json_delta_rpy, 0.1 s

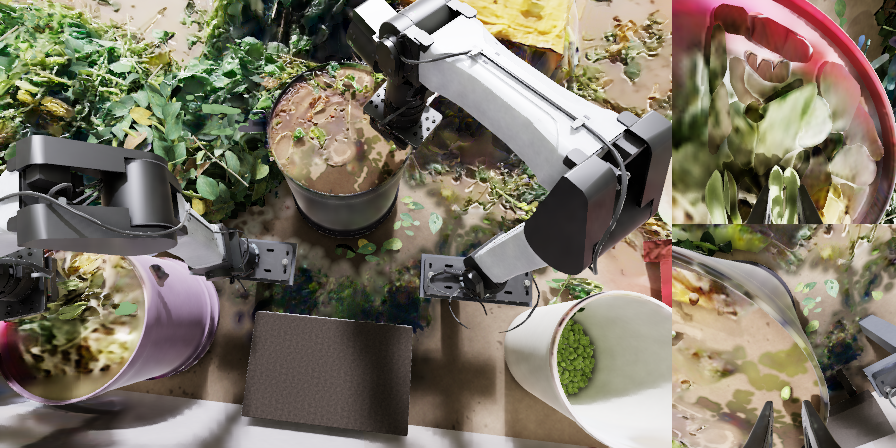R 208 -49 346, -1 -1 -100, -57 -82 1, 22. L -88 493 330, -4 13 -99, 95 32 0, 20. Camera -83 -1 923, 23 7 -97, 9 -99 -5

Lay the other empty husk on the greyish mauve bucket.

{"right": {"position": {"x": 0.0, "y": 1.0, "z": -1.2}, "rotation": {"roll": 0.0, "pitch": 0.0, "yaw": -2.8}, "grip": 0.24}, "left": {"position": {"x": -0.2, "y": 0.2, "z": 2.4}, "grip": 0.38}}
